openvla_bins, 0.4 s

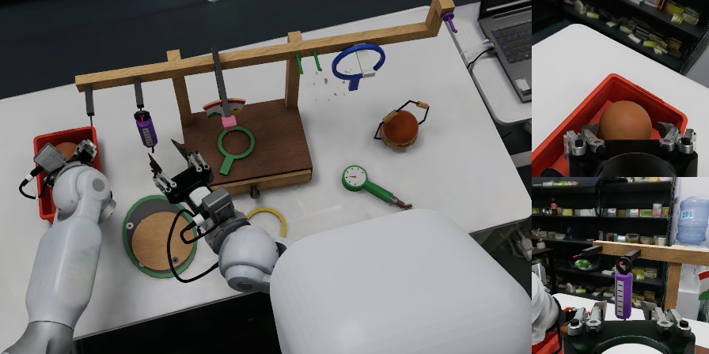R -189 -49 1212, -55 -61 57, 82 -51 25, 49. L -430 -42 1435, -35 -24 90, 70 -71 8, 81. Camera 1314, 0 -44 -90

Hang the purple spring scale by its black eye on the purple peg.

126 124 132 128 128 128 142 129 125 118 128 128 128 231
